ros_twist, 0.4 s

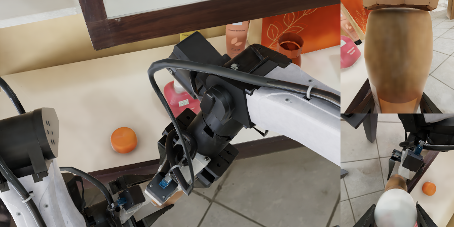R 198 -6 143, 3 46 -89, 75 58 33, 51. L 239 29 -3, 27 -95 -18, -93 -20 -30, 58. Camera -114 33 759, 56 -7 -82, -22 -97 -7

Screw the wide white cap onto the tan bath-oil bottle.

right_twist: {linear: {x: 0.005, y: -0.001, z: -0.014}, angular: {x: -0.01, y: -0.02, z: 0.00}}
right_gripper: {position: 0.011}
left_twist: {linear: {x: 0.000, y: 0.000, z: 0.000}, angular: {x: 0.00, y: 0.00, z: 0.00}}
left_gripper: {position: 0.018}
